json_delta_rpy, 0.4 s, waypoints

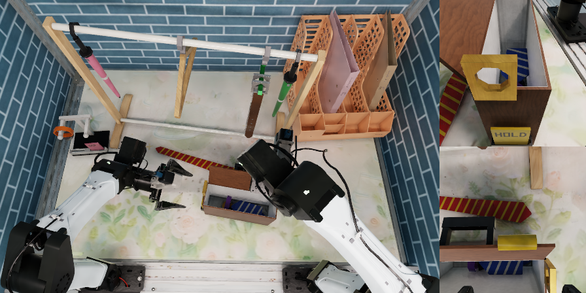R 245 -142 279, 42 -6 -91, -17 -98 -2, 57. L 237 83 150, -15 -92 -36, -99 16 0, 91. Camera 53 -17 922, 38 0 -92, 1 -100 0

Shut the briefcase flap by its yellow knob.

{"right": {"position": {"x": 22.5, "y": 0.8, "z": -47.9}, "rotation": {"roll": 0.1, "pitch": -0.5, "yaw": 0.8}, "grip": 0.63}, "left": {"position": {"x": 0.0, "y": -0.1, "z": 0.1}, "grip": 1.00}}
